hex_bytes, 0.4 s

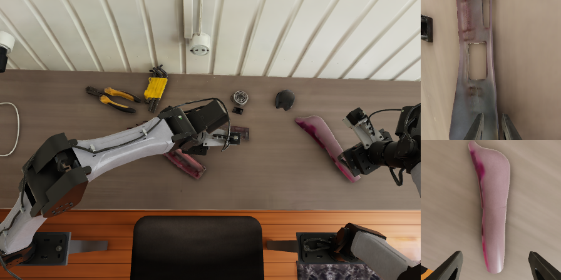R 420 770 223, -13 94 30, 86 -5 50, 75. L 26 842 283, 22 93 29, -7 31 -95, 22. Camera 865, 6 95 31, 100 -6 0

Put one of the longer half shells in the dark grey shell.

7EC7EC9198127EB80D31274F7A95948688B2892598
